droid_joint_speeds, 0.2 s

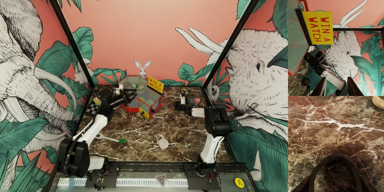R joints 2 114 59 11 -9 4, 489 -254 29, 72 17 -67, 10 -98 -15, 70. L joints -10 76 51 25 46 -90, 368 113 325, 55 -84 0, 0 0 100, 32. Camera -122 58 874, 65 0 -76, 1 -100 1

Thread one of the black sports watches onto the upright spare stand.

[-0.06, -0.03, 0.35, -0.70, -0.04, -0.58, 0.35, 0.00, 0.00, 0.00, 0.00, 0.00, 0.00, 0.64]
